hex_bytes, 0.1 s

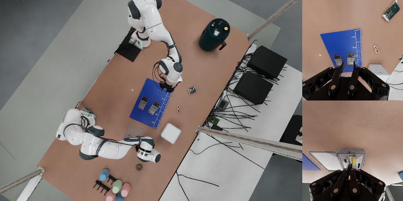R -154 1370 -244, -58 80 18, -30 0 -95, 3. L 116 1188 235, -16 95 -26, 85 0 -52, 35. Camera 1423, 0 99 12, 100 0 0

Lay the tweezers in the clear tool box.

80D80380D800800800FFE8008008008008008009A1
